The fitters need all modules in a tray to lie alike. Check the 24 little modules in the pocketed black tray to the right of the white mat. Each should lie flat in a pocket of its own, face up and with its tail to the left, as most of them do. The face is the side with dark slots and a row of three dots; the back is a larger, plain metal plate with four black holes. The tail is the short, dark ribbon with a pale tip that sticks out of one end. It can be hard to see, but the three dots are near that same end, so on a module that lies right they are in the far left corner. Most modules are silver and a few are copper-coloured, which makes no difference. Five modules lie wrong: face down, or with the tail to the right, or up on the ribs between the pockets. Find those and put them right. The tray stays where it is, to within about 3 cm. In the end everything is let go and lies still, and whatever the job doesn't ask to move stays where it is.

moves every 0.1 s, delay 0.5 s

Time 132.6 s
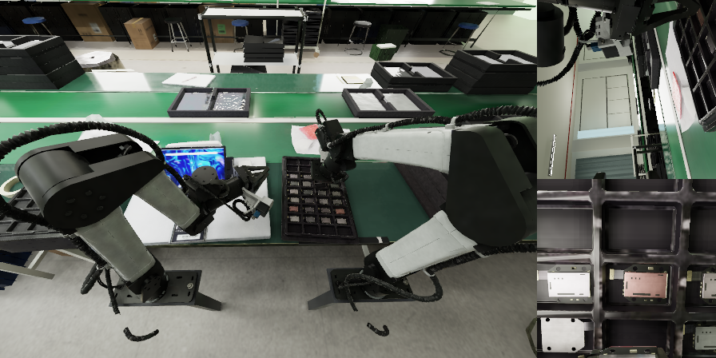C552 R550632350501595532600500497028 L503608341581502559493599507022

R502493506506502503500
R502493506506502503500
R502493506506501503500
R501494505506501502500
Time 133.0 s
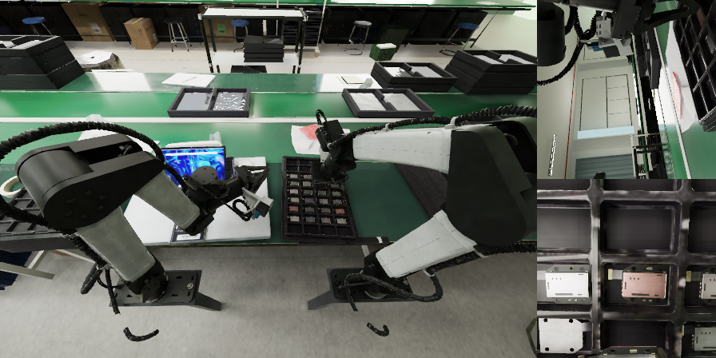C552 R550632350501595532600500497028 L503608341581502559493599507022

R499495504505500502500
R498497503503500502500
R499497502503500501500
R499497502503500501500
R499497502503500501500
R499497502503500501500
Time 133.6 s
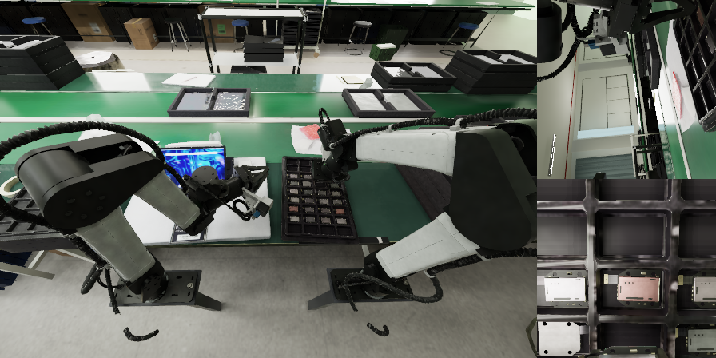C552 R551631351500594535600501496028 L503608341581502559493599507022

R499497502
R499497502
R499497502
R499498502
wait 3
